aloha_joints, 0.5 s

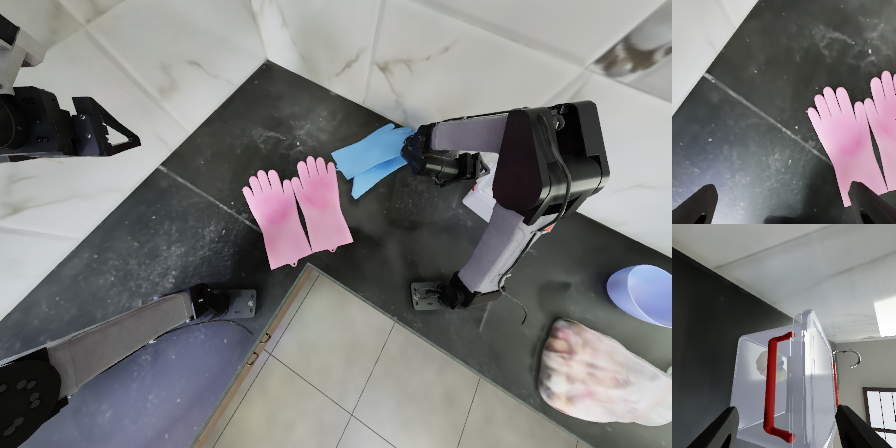R joints 9 124 76 -70 72 46, 332 -415 86, -1 -96 -29, -26 -27 93, 69. L joints 13 76 99 -84 7 10, 272 357 318, 47 0 -88, 3 -100 2, 92. Camera 55 5 566, 28 -3 -96, -4 -100 2
[0.233, 1.327, 1.722, -1.472, 0.125, 0.169, 1.00, 0.161, 2.170, 1.323, -1.225, 1.249, 0.797, 0.75]

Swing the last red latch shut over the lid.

[0.233, 1.327, 1.722, -1.472, 0.125, 0.169, 1.00, 0.131, 2.242, 1.331, -1.299, 1.334, 0.854, 0.76]
